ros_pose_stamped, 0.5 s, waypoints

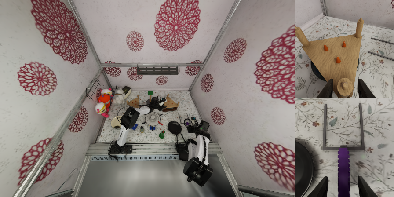R 177 -366 71, 58 -2 -81, -3 -100 0, 45. L 405 -135 123, 35 -84 -42, -92 -38 0, 39. Camera -129 58 897, 64 0 -77, -1 -100 -1
right_pose: {position: {x: 0.1766, y: -0.3658, z: 0.0707}, orientation: {x: 0.952, y: -0.015, z: 0.306, w: 0.007}}
right_gripper: {position: 0.0453}
left_pose: {position: {x: 0.4054, y: -0.1346, z: 0.1233}, orientation: {x: 0.702, y: -0.468, z: 0.446, w: 0.298}}
left_gripper: {position: 0.0390}

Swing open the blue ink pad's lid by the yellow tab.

right_pose: {position: {x: 0.1766, y: -0.3659, z: 0.0710}, orientation: {x: 0.953, y: -0.010, z: 0.303, w: 0.001}}
right_gripper: {position: 0.0465}
left_pose: {position: {x: 0.3735, y: -0.0647, z: 0.1696}, orientation: {x: 0.702, y: -0.467, z: 0.446, w: 0.299}}
left_gripper: {position: 0.0396}
